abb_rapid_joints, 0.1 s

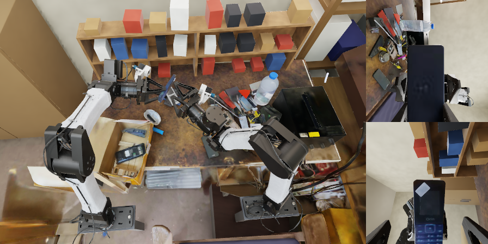R joints 40 107 48 70 1 94, 395 19 253, 76 62 19, 9 18 -98, 95. L joints -11 109 88 -30 75 -37, 394 69 260, -2 -98 -20, -7 -20 98, 44. Camera -86 19 914, 47 -3 -88, -7 -100 -1
T_ROB_R: MoveAbsJ [40.1,106.9,48.0,69.7,0.5,94.2], vmax, fine, tool0;
T_ROB_R: g_MoveTo 94.6;
T_ROB_L: MoveAbsJ [-10.7,109.4,88.2,-29.9,74.9,-36.5], vmax, fine, tool0;
T_ROB_L: g_MoveTo 43.7;

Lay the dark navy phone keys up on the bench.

T_ROB_R: MoveAbsJ [39.6,108.4,51.8,66.8,-1.3,95.2], vmax, fine, tool0;
T_ROB_L: MoveAbsJ [-10.8,109.0,88.1,-29.7,74.9,-36.5], vmax, fine, tool0;
T_ROB_L: g_MoveTo 32.9;
